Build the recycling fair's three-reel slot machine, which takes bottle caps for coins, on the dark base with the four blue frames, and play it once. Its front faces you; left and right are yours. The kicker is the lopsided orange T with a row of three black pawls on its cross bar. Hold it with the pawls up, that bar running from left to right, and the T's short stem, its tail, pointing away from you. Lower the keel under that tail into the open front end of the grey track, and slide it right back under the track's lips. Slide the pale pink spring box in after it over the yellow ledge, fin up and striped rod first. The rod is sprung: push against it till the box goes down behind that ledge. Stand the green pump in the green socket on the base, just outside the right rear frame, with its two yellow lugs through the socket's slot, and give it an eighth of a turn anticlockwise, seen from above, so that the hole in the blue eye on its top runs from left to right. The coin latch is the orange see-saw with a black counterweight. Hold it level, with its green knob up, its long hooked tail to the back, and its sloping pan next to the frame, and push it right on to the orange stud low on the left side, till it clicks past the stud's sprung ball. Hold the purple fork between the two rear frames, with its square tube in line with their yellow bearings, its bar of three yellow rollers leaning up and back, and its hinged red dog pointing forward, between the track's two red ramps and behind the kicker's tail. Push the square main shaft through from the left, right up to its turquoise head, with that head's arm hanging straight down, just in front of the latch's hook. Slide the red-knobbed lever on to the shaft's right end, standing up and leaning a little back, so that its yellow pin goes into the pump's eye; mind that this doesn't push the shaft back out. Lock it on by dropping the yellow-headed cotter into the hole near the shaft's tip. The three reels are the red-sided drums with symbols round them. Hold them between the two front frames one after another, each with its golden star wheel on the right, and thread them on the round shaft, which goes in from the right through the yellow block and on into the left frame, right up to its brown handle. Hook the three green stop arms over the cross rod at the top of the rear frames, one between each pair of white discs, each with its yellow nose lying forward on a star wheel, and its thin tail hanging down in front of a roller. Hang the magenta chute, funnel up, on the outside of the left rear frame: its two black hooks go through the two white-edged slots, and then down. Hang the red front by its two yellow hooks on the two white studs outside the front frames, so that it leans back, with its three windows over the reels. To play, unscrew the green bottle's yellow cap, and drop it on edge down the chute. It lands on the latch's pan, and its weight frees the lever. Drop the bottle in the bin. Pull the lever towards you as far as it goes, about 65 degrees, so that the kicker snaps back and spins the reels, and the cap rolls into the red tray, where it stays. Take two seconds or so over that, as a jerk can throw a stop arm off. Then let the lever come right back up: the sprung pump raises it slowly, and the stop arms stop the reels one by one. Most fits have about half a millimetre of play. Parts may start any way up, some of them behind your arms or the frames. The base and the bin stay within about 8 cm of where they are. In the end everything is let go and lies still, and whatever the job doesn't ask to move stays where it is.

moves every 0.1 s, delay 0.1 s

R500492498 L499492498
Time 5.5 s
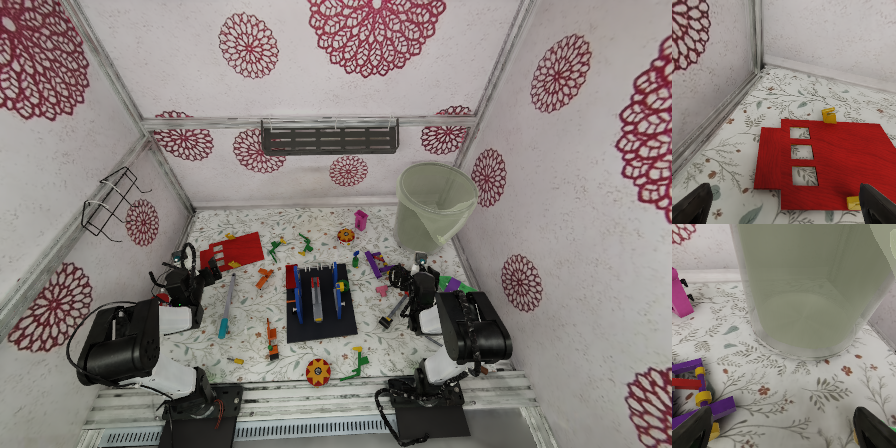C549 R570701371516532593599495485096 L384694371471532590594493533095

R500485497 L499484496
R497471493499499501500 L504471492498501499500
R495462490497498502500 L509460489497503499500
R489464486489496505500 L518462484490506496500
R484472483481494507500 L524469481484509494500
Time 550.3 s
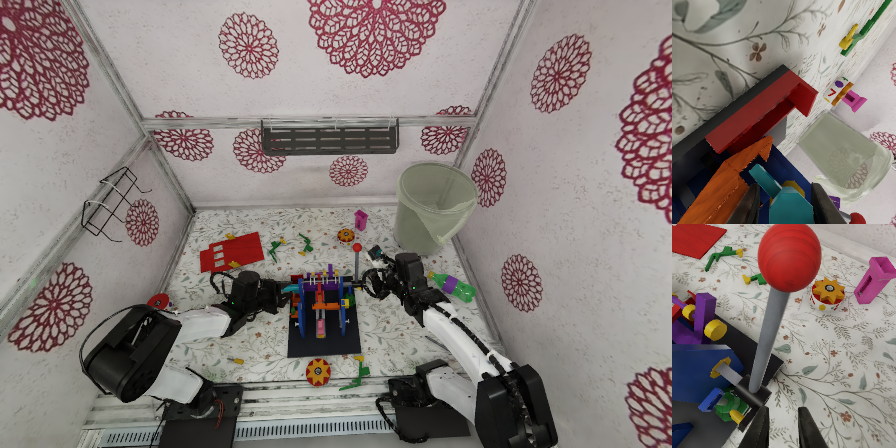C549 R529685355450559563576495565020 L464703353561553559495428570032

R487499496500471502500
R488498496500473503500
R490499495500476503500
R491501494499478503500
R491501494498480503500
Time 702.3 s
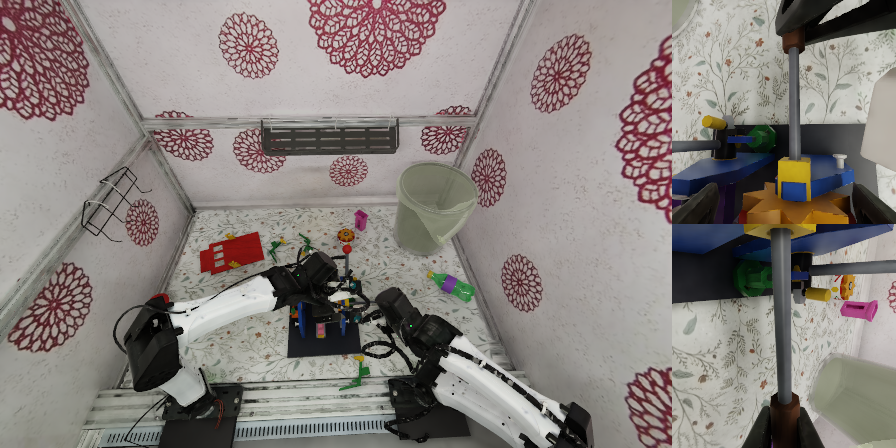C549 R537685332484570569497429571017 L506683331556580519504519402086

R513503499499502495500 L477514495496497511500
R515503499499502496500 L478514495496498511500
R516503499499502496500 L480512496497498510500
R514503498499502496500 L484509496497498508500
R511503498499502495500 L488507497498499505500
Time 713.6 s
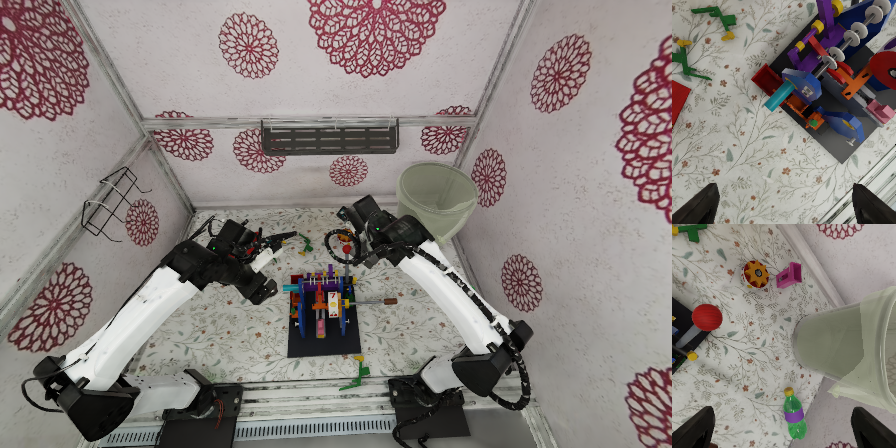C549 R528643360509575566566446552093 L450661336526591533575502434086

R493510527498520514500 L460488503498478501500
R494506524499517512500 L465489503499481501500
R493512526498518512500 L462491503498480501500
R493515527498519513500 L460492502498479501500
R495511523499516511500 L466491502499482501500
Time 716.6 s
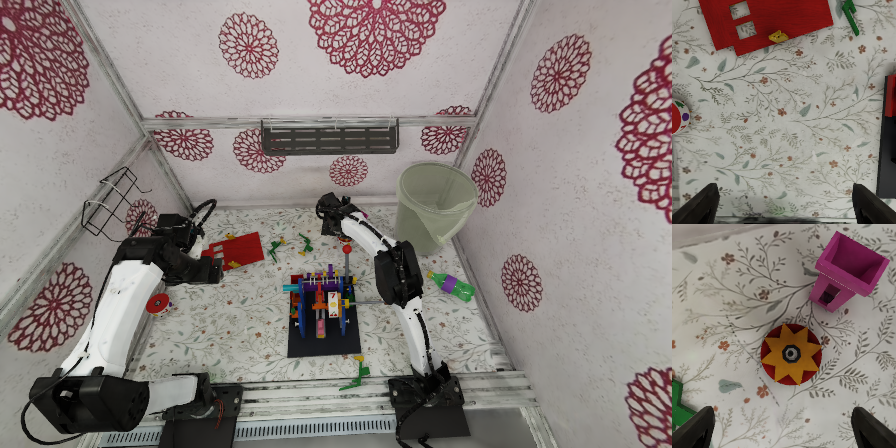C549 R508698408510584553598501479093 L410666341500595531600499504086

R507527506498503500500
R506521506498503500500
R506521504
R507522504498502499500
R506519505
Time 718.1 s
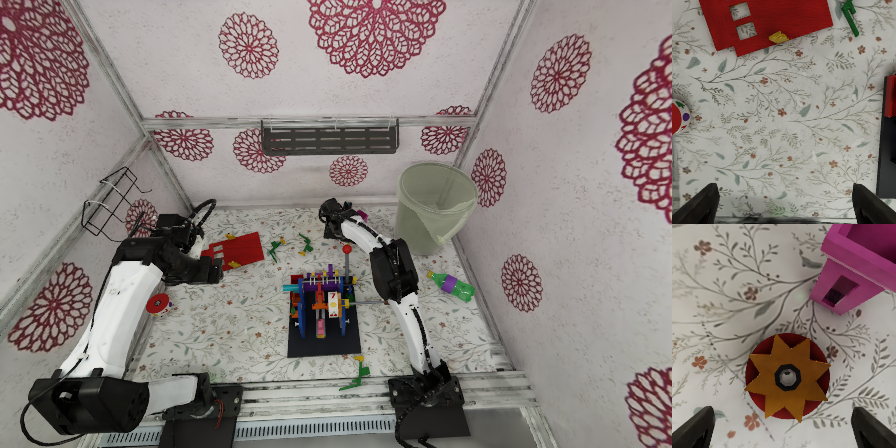C549 R510707411512585551597501476093 L410666341500595532600499504086

R501501499
hold
R501502499
hold
R501502499
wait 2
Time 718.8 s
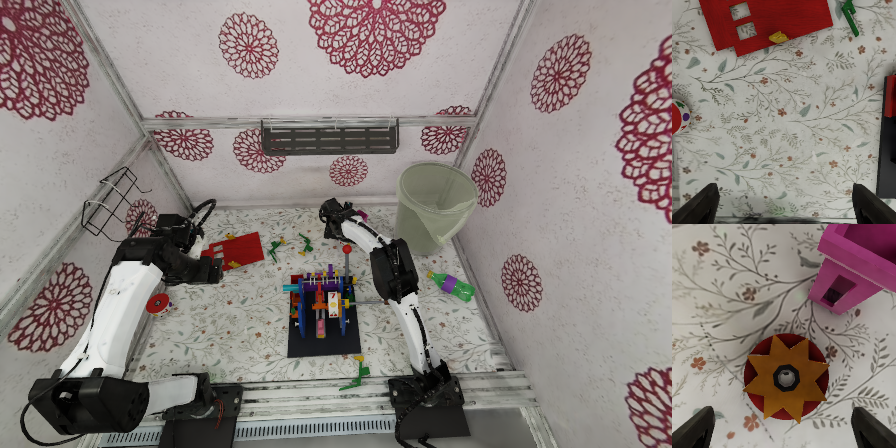C549 R510708411512585551597501476093 L410666341500595532600499504086

hold
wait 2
R501503503
R502508505
R503515509
R504519511
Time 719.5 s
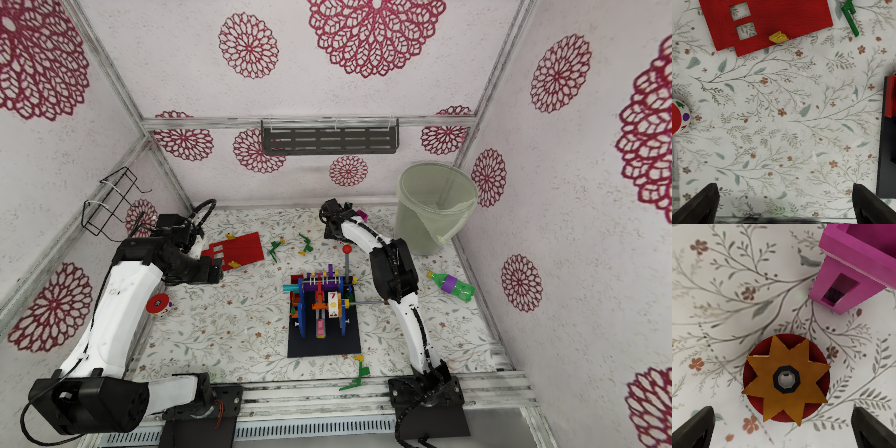C549 R510710411512585551597501475093 L410666341500595532600499504086

R505519511499499500500
R502509510
R499501511502498501500
R496498511503498502500
R495498512503497502500
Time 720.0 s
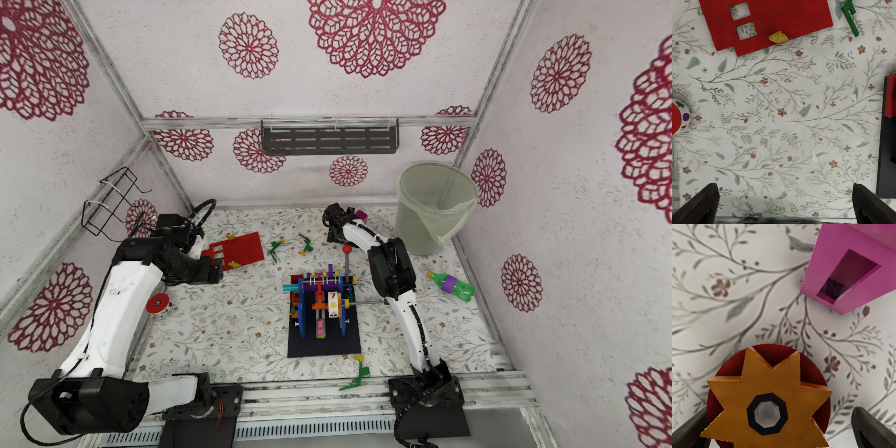C549 R513717413514586549596499474093 L410666341500595532600499504086

R496501511502497502500
R496502511501498501500
R496503511
R496500509501498502500
R497498506
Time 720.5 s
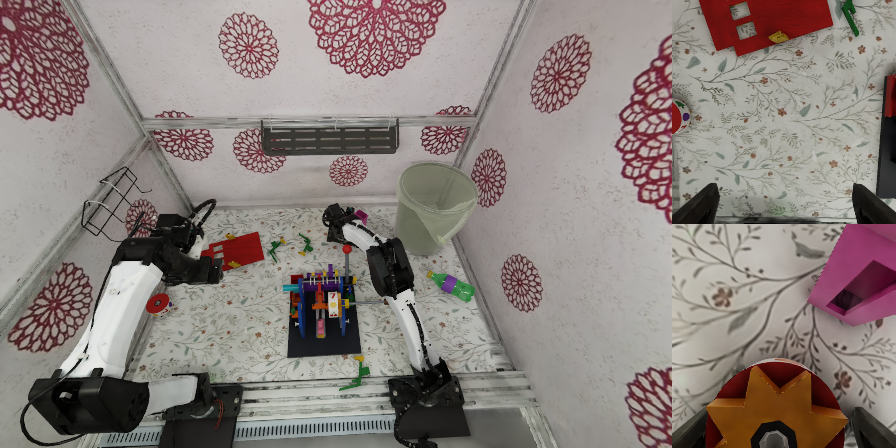C549 R513720416514586550597500474093 L410666341500595532600499504086

R497496505501497501500
R496496504501497501500
R496496504501497501500
R496497503
R496497503
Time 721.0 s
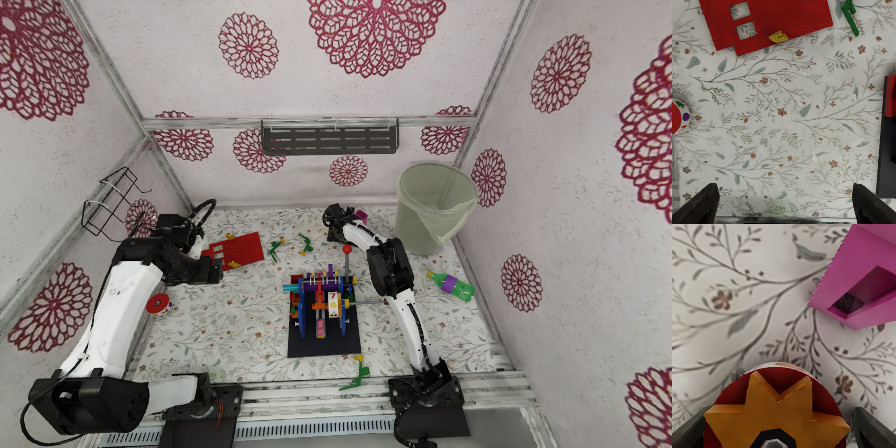C549 R513719416513586550597500475093 L410666341500595532600499504086

R497497503
R498497503
R499498502
hold
hold
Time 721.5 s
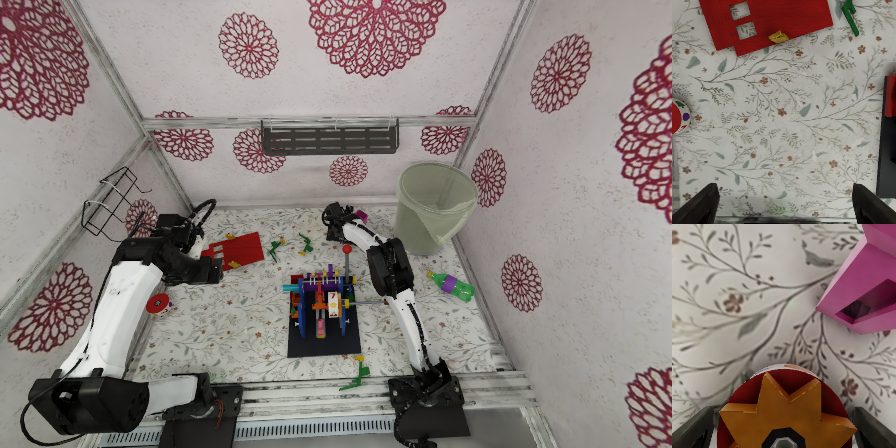C549 R512718417512585551597501476093 L410666341500595532600499504086

hold
R500501499500501500460
R500501500500501500460
R500500500500501500460
R500500500500501500460
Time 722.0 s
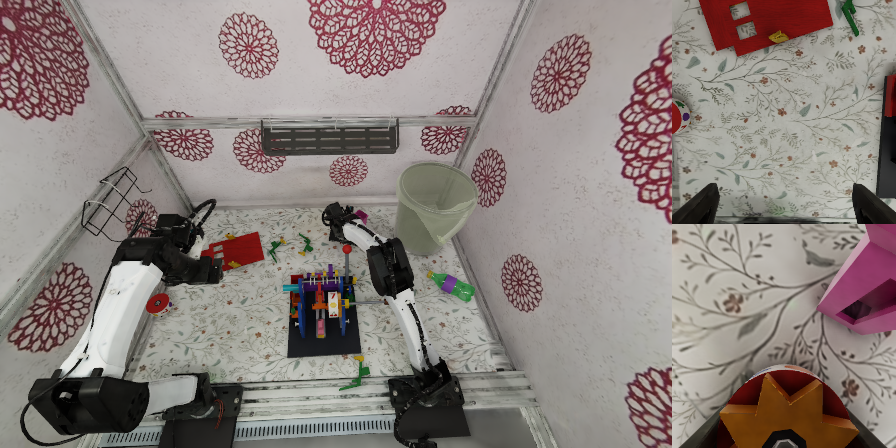C549 R512719417512585551597501476072 L410666341500595532600499504086

R501500499500500500460
R501500499500500500460
R501498498
R501497499
R501488498
R501480498
R501468498
R500456499
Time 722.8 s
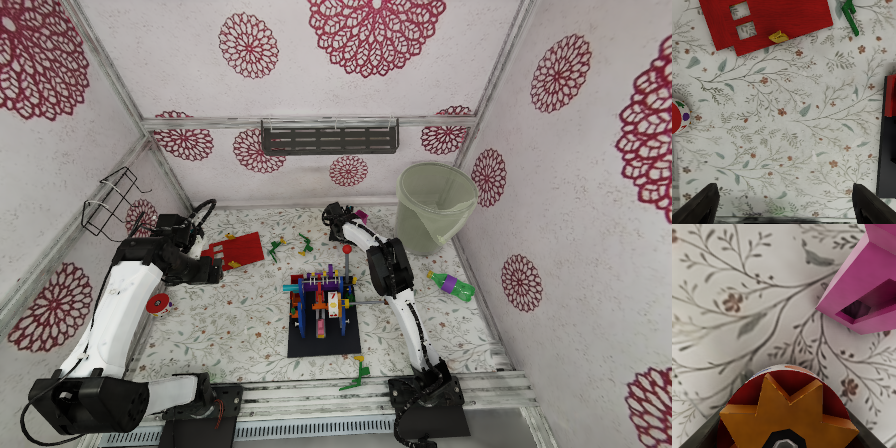C549 R512717417512586550597500476072 L410666341500595532600499504086

R500461500
R501471498
R502481495
R502483496
R501482498
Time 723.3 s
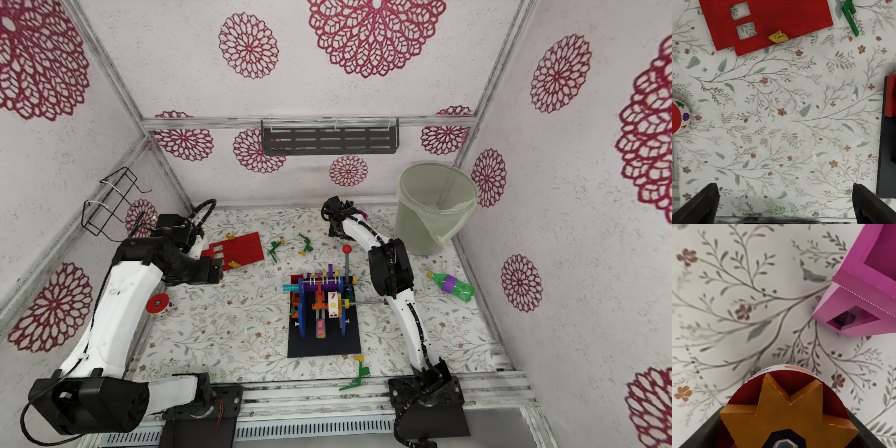C549 R512712417512586550597500476072 L410666341500595532600499504086

R501481499
R500481500
R500482501
R500485501
R500492501
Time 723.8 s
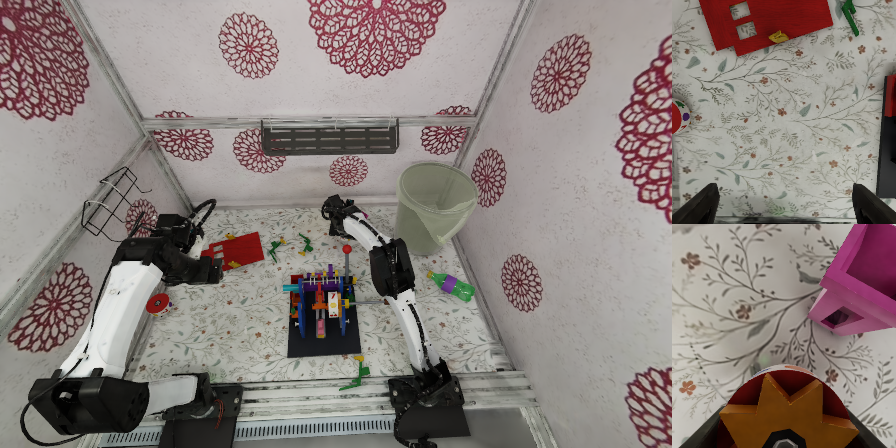C549 R512708417512585551597501476072 L410666341500595532600499504086

hold
R500505500
R499506499
R500506499
R500505499
R500505500
R500505500
R500505500
R500505500
R500505500
R500505500
R500505500
R500505500
R500505500
R500505500
R500493496499500501490 L510498500501504498500
R499483492498499503490 L519496500503507497500
R499469486498499505490 L529493500505511495500
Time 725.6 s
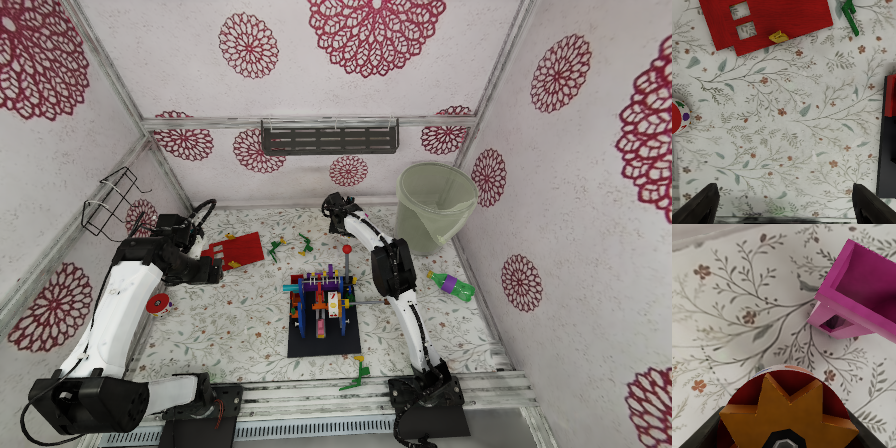C549 R512707416511586551597502477072 L411666341500595532600499503086

R500455482498499507490 L537491500507514493500
R500440481499499509490 L539489502509515492500
R501442485501499508490 L530491504508511493500
R500442484501499508490 L530490506508511493500
R499443482501499509490 L533489506509512493500
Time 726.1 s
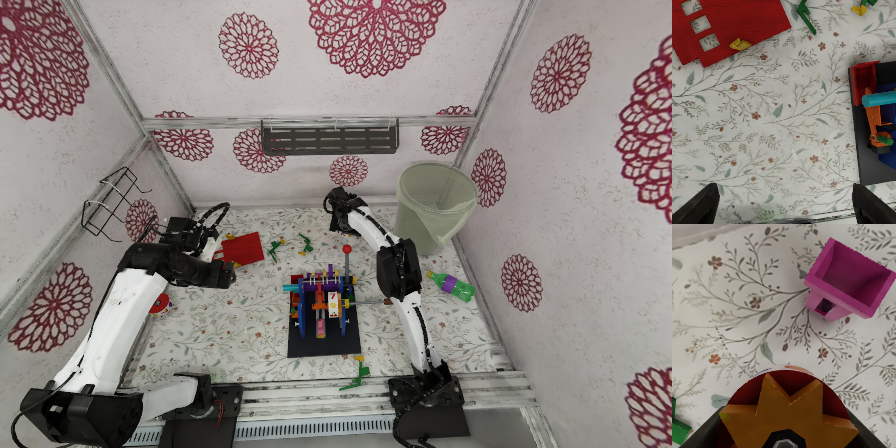C549 R512698412505588547597507478072 L421664340510593536599494489086

R498439479500498510490 L539488506510514492500
R499445483501499509490 L532489505508511493500
R499441482502499510490 L531487506509511492505
R499442478501499511490 L534487507509512492505
R498439473500498512490 L540485506510514491500
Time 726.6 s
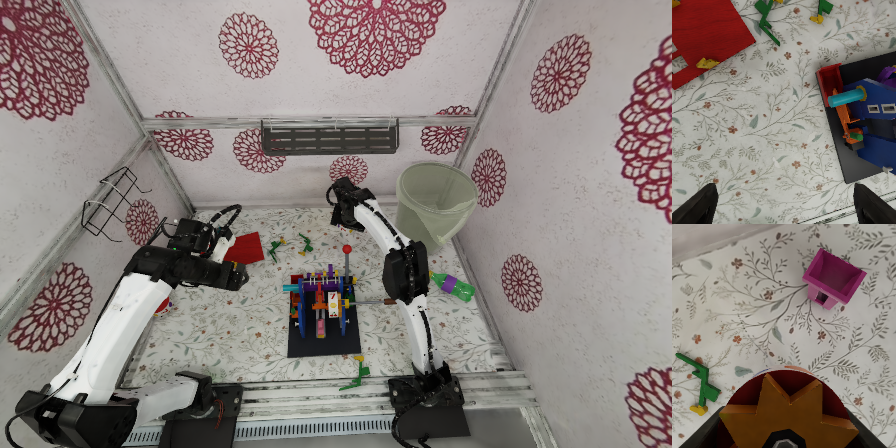C549 R512685407496590544597515479072 L431662340520590540596490476089

R498446479501498510490 L533487506509512492500
R498445476501498512490 L532487506509511492500
R498446472500498513490 L535486506510512491500
R498444467499497514490 L541484505511514491500
R498451473500498512490 L534485505509512491500
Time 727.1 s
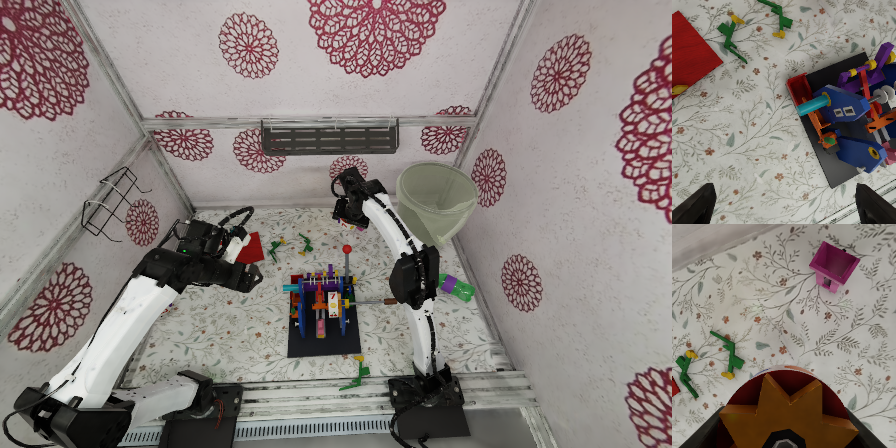C549 R512671399483590541594526480072 L444660340532585542590486460090

R497451470501497513490 L533484506510512491500
R497452467500497515490 L536483505510513491500
R497450461498496517490 L541482505511515490500
R498459468499497514490 L535484505510513491500
R497463465498496515490 L535484506510513491500
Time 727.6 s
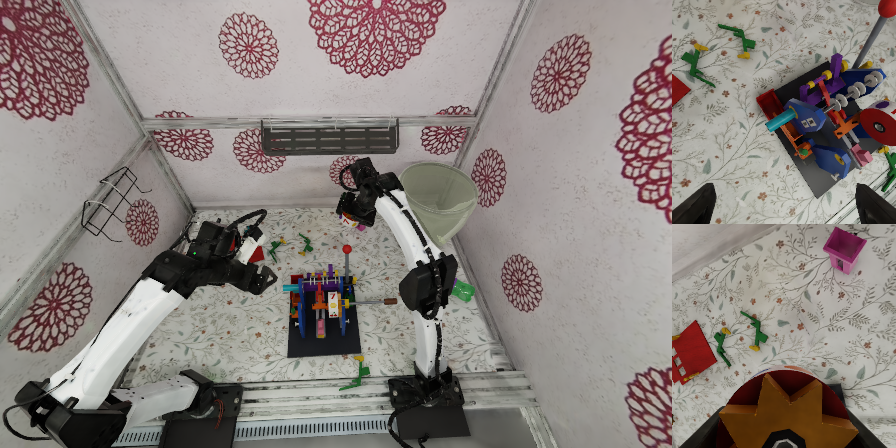C549 R512658391471587540590539482072 L453657340542580543584483448090

R495467461496496516490 L539484505510514491500
R494465457495495518490 L544483504511516490500
R494461453496495520490 L549482504512518489500
R494460450497494522490 L550481505512518489500
R493465453497494521490 L547481505512517489500
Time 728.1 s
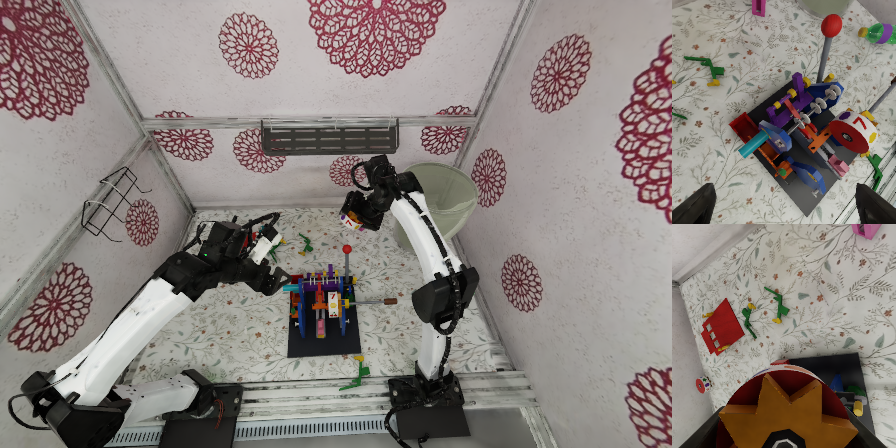C549 R513648379455582534583553481072 L465654340554573541574482435090

R491469453497494523490 L550479505513518488500
R490474453497493524490 L553475504514519487500
R490480461498494522490 L547476503513517488500
R489484462500493523490 L548475503513518488500
R488490463501493524490 L548471503514518487500
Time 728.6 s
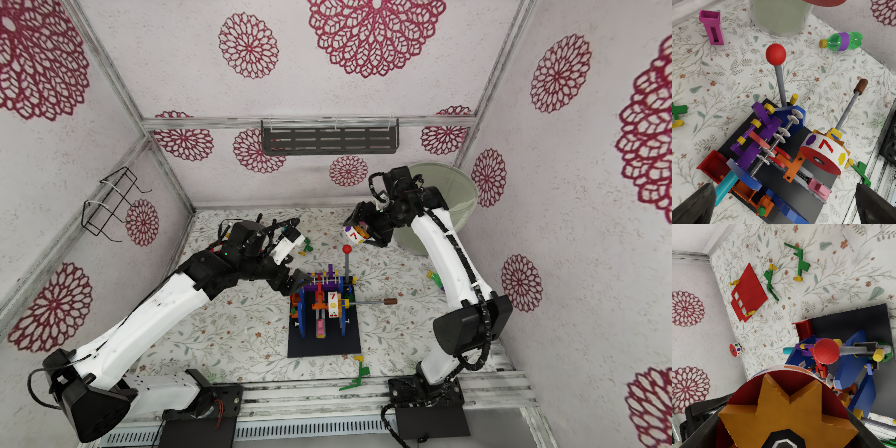C549 R513643362437573525570568478072 L480653340566566535559482421090

R489494464501493522490 L547469503514517487500
R490494472503494520490 L543467502514516486500
R489492480504494518490 L537465502513514487500
R491495484504495515490 L532466502513512488500
R491494486504495513490 L529468501512511489500
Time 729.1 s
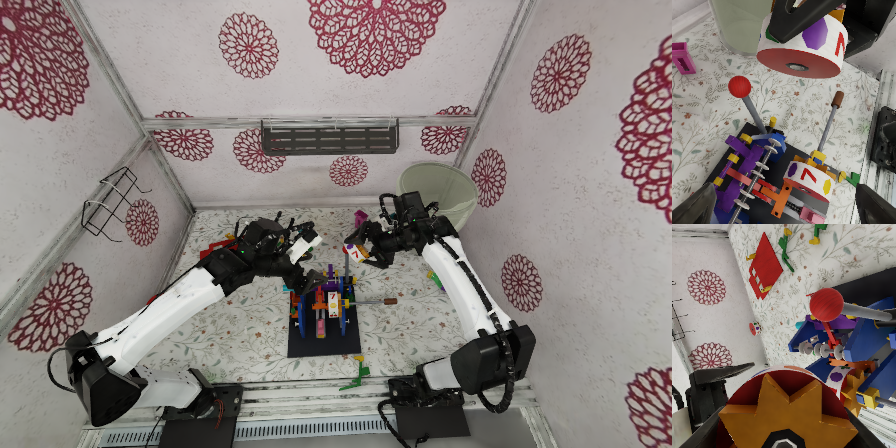C549 R513649350423560520556579476072 L492651341576558529545485412090

R493493488504495511490 L526471501510510490500
R493491489504496510490 L523472501509509490500
R494491490504496509490 L522473501509508490500
R495492489503496509490 L521473500509508491500
R495492489503496509490 L521474500509508491500
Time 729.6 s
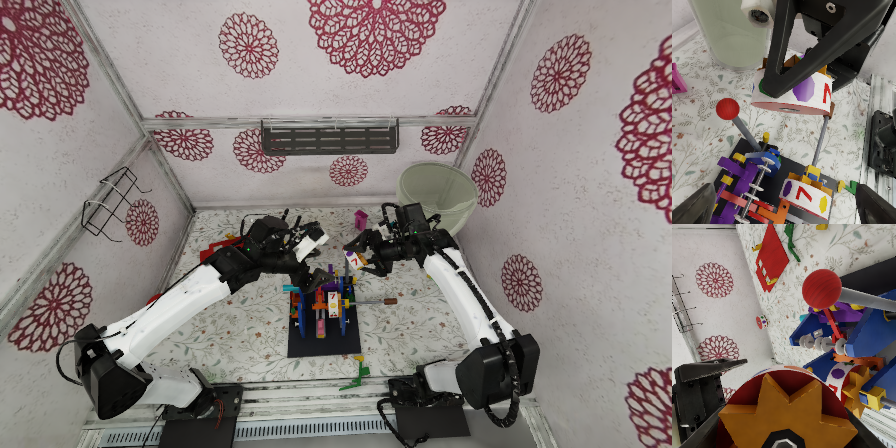C549 R512652347419556519551583476072 L495650341579555527540486409090

R495492489503496509490 L521475500508508491500
R495490491503496507490 L519475500508507492500
R495488493504497506490 L517475500508506492500
R496487495504497506490 L515475500508505492500
R496488494503497505490 L513476500507505492500
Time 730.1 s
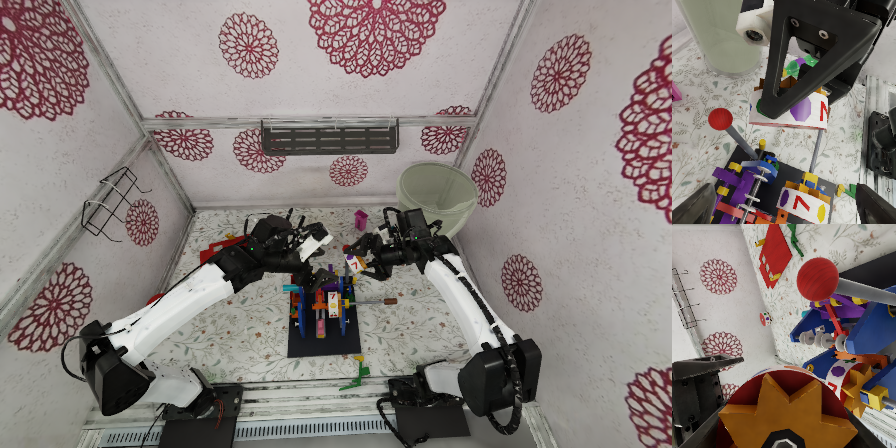C549 R512653346417552519548585477072 L498649341581554525537487408090

R496488494503497505490 L513476500507505493500
R496488494503497505490 L512477500507505493500
R497490495502497504490 L511480500506504494500
R498493496501498503490 L507487500504503496500
R499498498 L504494501502501498500
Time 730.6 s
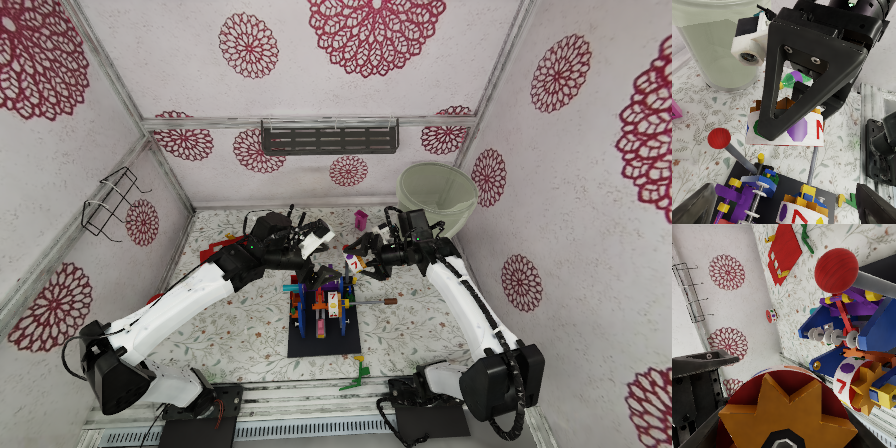C549 R511650345415549518545587479072 L501645341584548525533490406090

L502498501
hold
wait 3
L504504502
L509506504
L518511506
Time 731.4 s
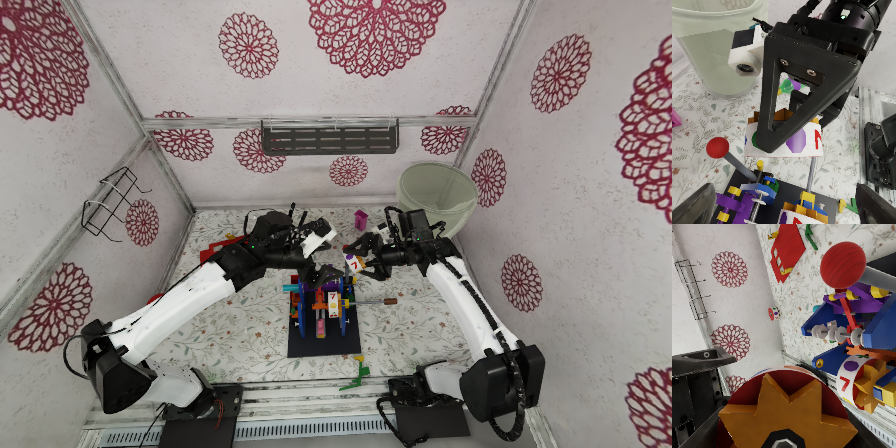C549 R511650344414548517544587480072 L503644341585547524531491405090

L521512508
L519510509499497500500
L515507510499496500500
L512503511500496499500
L510502509500496499500
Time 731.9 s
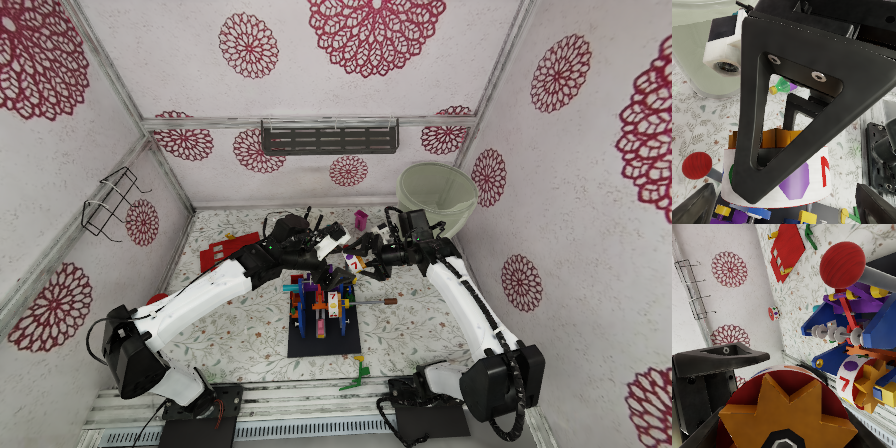C549 R511650344414548517544587480072 L510649343585548522530490405090

L508502508500496499500
L507503507500496500500
L507502507500496500500
L507503507500497500500
L506503507500497499500
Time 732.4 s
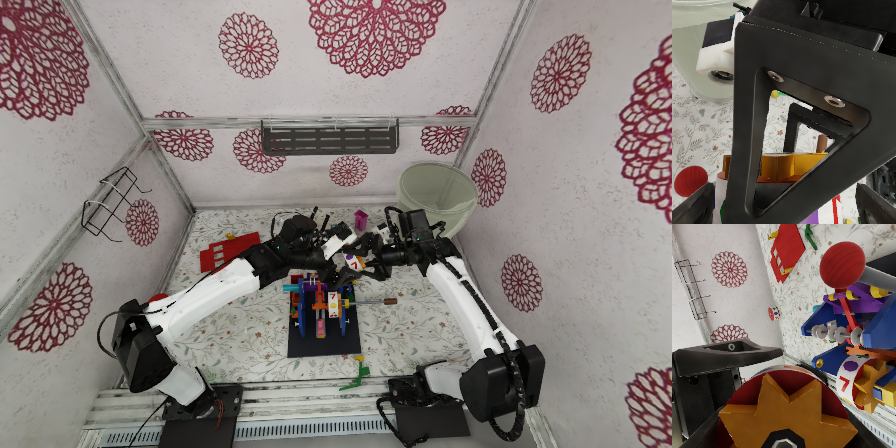C549 R511650344414548517544587480072 L514650344585548522530491405090

L503503506499496500500
L501501505499496500500
L500500504499497500500
L499500505500497500500
L499501505500497500500
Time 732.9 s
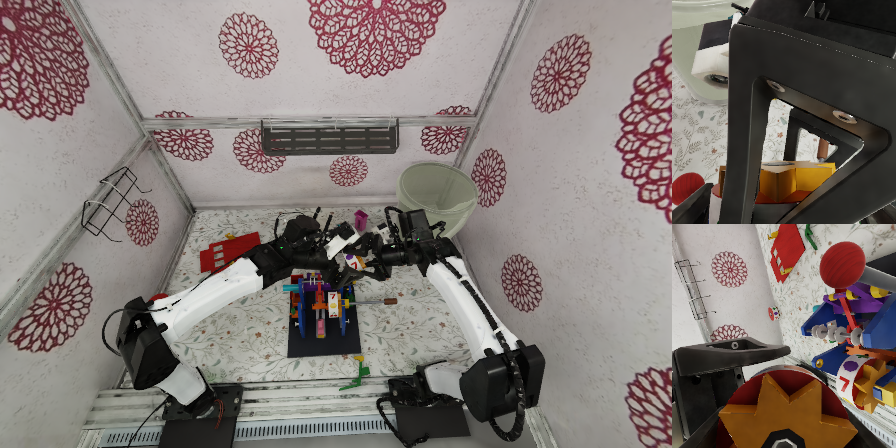C549 R511650344414548517544587480072 L515651345585547523530491405090

L499501504499497500500
L499502504
L499502503
L499502502
hold
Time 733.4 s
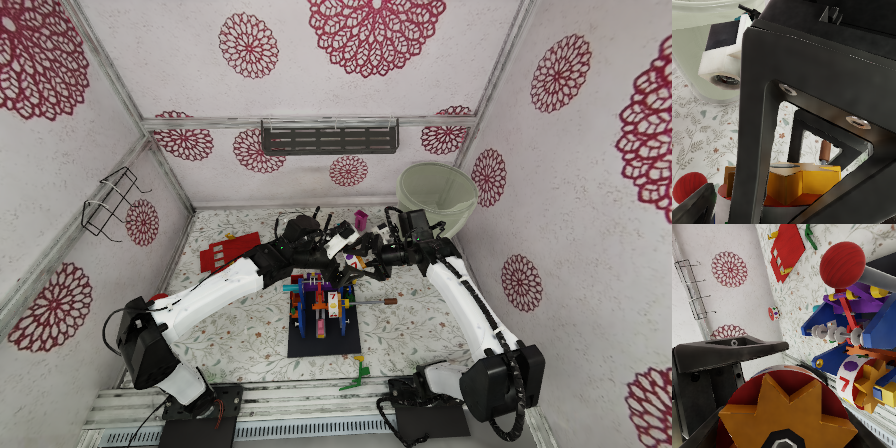C549 R511650344414548517544587480072 L515651345585547524532490406090

hold
L499501500500500500495
L499501499500500500495
L500501499500500500495
L500502499500500501495
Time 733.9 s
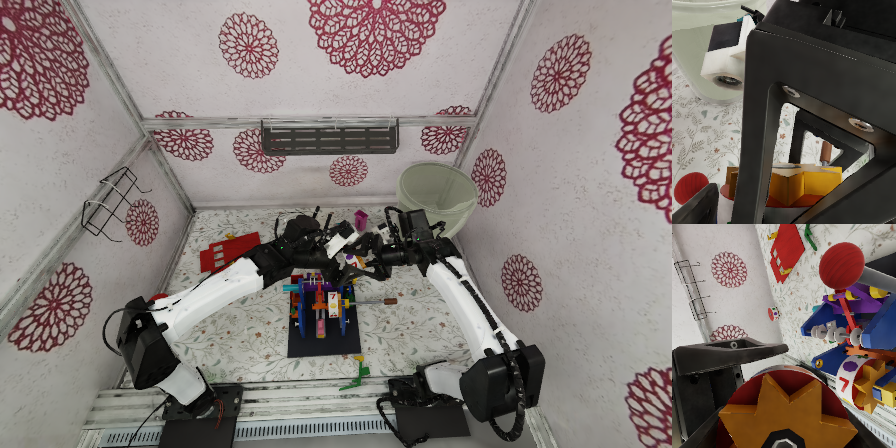C549 R511650344414548517545587480072 L515651346585547525533490406085

L499502499500500501495
L499502499500500501495
L499502499500500501495
L499502499500500501495
L499502499500500500495
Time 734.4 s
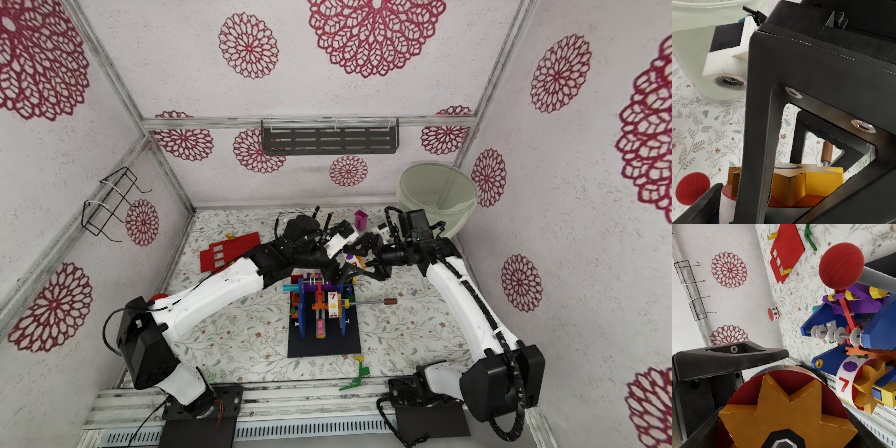C549 R511650344414548517545587480072 L515651346585547525533490406077

L499502499500500500495
L499502499500500500495
L499501499500500500495
L499501499500500500495
L499500499500500500495
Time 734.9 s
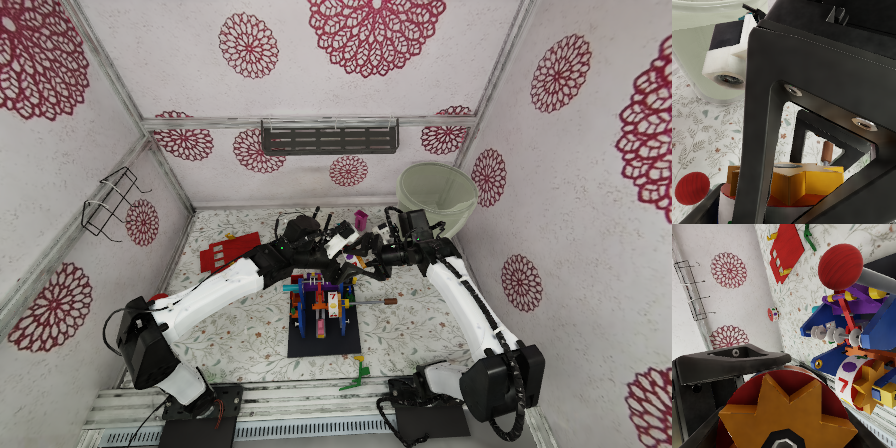C549 R511650344414548518545587480072 L515651346585547525533490406072

L499500499500500500508
hold
hold
hold
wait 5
R499499500500500500521
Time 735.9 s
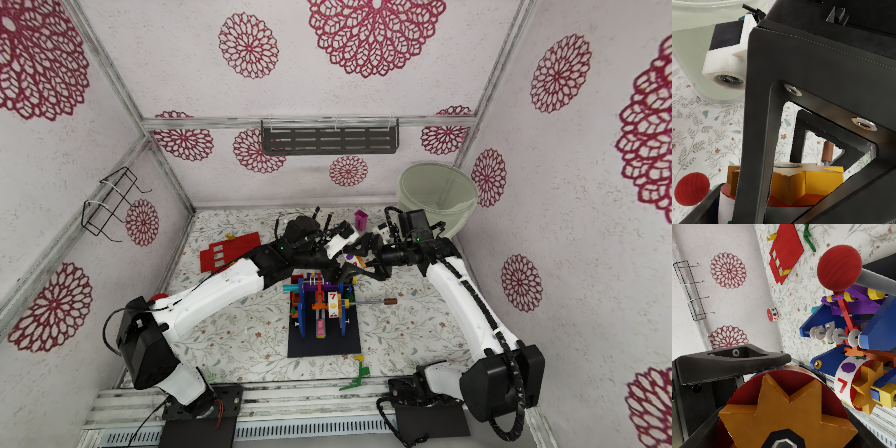C549 R511650344414548518545587480072 L515651346585547525533490406072

R499499500500500500521
R500499500500500500519
L500496501
L501493501
L502493501
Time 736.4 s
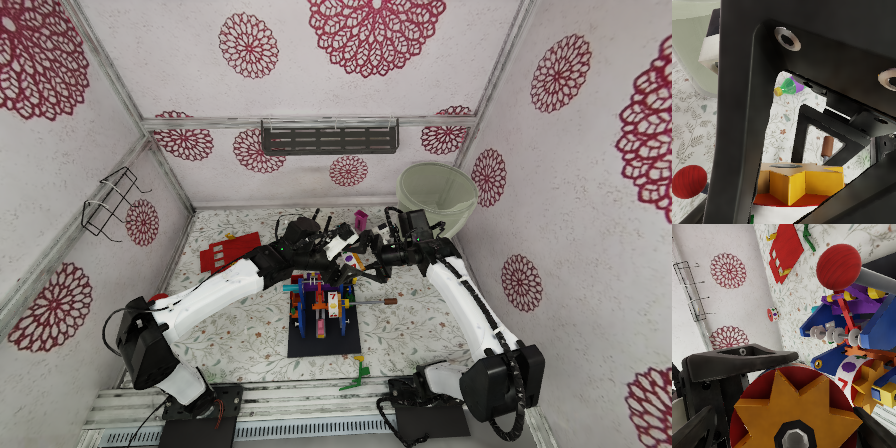C549 R511650344414548518545587479091 L515653345584549525534489406072

R502497500 L502493500
R504496499 L502494501
R509493498 L501494501
R514491496 L501494501
R519488494 L502494501
R520489491 L502494501
R518490490499497500500 L502495501
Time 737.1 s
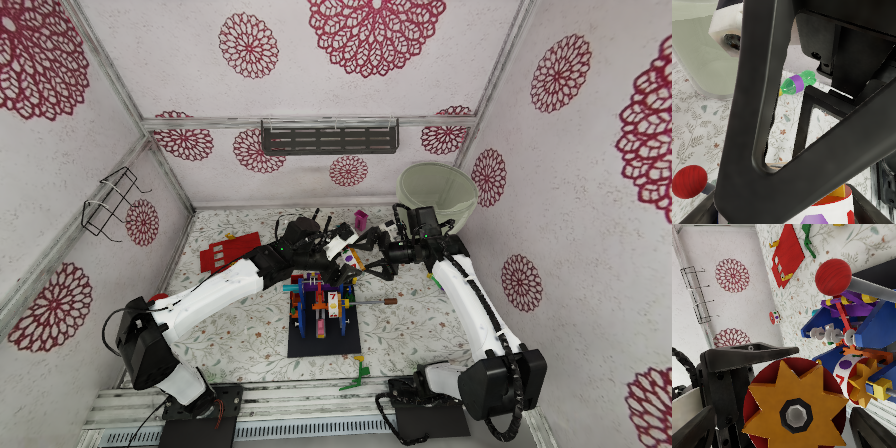C549 R516647345415548520544588480091 L514653345584549525534490406072

R511496490498496500500 L502495501
R508499491497496500500 L502495501
R507501492496497500500 L501495501
R508500494496498500500 L501496501
R508499494497498500500
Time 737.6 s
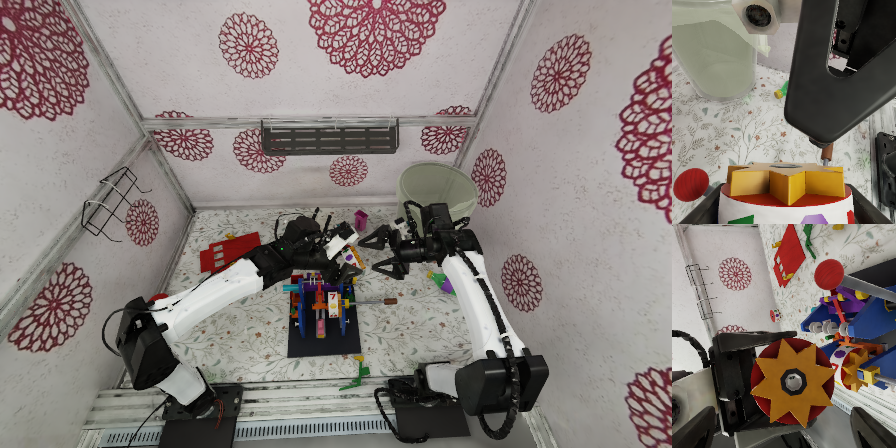C549 R522643343415548520545588482091 L515651346584547525533490406072

R507499495497498500500
R507500495496498500500
R507500495496498501500
R505501496496498501500
R502502496496498501500
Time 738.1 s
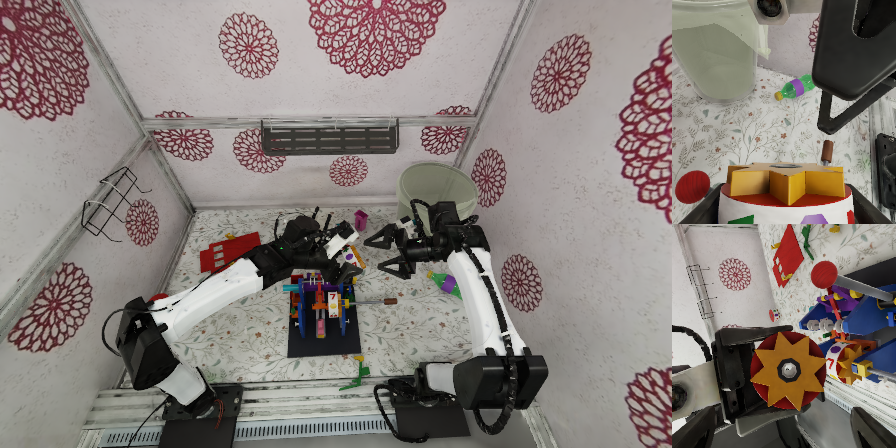C549 R525642343415548520545587482091 L515651346584547525533490406072

R499503497496498501500
R499502498497498501500
R499502498497498501500
R499502498497498501500
R499502499497499501500
